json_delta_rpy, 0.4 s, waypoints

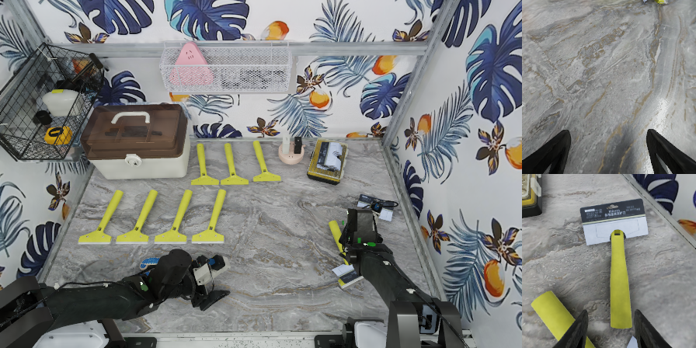R 293 -370 65, 59 -36 -72, -52 -85 0, 46. L 169 45 38, 30 -72 -62, -92 -40 1, 77. Camera -128 -61 883, 62 -1 -78, -1 -100 0

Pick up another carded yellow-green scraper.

{"right": {"position": {"x": -13.2, "y": -3.9, "z": 4.1}, "rotation": {"roll": 0.3, "pitch": -0.8, "yaw": 0.5}}, "left": {"position": {"x": -0.2, "y": -6.7, "z": 11.6}, "rotation": {"roll": -2.2, "pitch": -1.1, "yaw": -1.1}, "grip": 0.84}}
